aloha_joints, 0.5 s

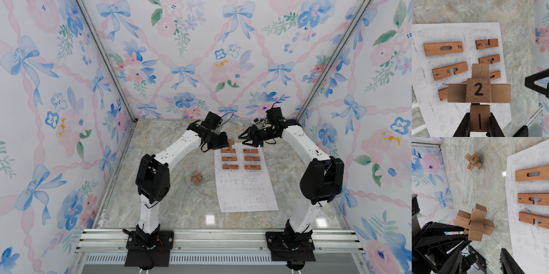R joints 9 106 95 -52 -47 34, 408 -117 206, 18 77 -61, -14 -59 -79, 41. L joints -34 113 103 -44 21 -37, 391 -34 184, 25 -61 -75, -17 -80 58, 18. Camera -123 67 879, 63 0 -78, 0 -100 1
[-0.597, 1.976, 1.804, -0.760, 0.363, -0.637, 0.19, 0.155, 1.857, 1.655, -0.903, -0.827, 0.588, 0.44]

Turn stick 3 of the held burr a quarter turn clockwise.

[-0.599, 2.017, 1.839, -0.774, 0.385, -0.621, 0.05, 0.155, 1.864, 1.655, -0.903, -0.827, 0.588, 0.43]
